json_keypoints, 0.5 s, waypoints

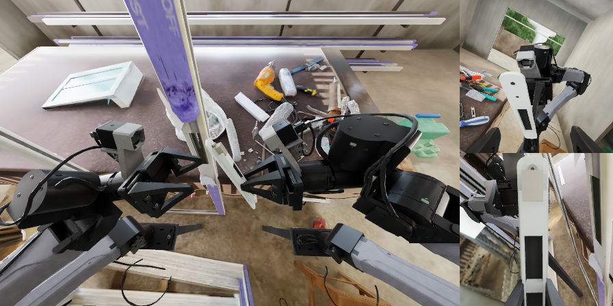R 128 -22 290, -6 97 -24, 86 -7 -50, 20. L 130 83 332, 12 -97 21, -89 -1 46, 69. Camera 57 9 552, 46 2 -89, 3 -100 -1
{"right": {"points": [135.7, -138.1, 318.8, 110.9, -20.4, 300.3, 145.7, -23.2, 280.0]}, "left": {"points": [115.0, 199.7, 306.8, 89.9, 82.6, 352.1, 169.2, 83.8, 311.5]}}

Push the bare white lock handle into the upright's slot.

{"right": {"points": [129.5, -139.7, 327.2, 113.3, -21.4, 311.1, 131.0, -22.0, 301.8]}, "left": {"points": [114.8, 199.8, 307.4, 89.5, 83.2, 353.9, 168.6, 83.7, 313.0]}}
